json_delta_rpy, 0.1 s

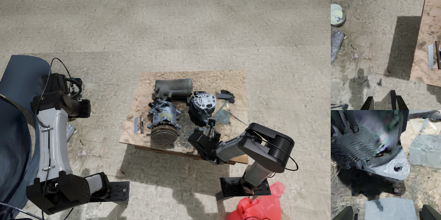R 273 -172 25, 84 -18 -50, -24 -97 -4, 80. L 279 364 248, 45 0 -89, -1 -100 0, 26. Camera -122 48 901, 51 -2 -86, -4 -100 0

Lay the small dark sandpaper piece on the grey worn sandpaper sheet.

{"right": {"position": {"x": -0.8, "y": -0.5, "z": -1.9}, "rotation": {"roll": -0.4, "pitch": 0.3, "yaw": 0.1}}}
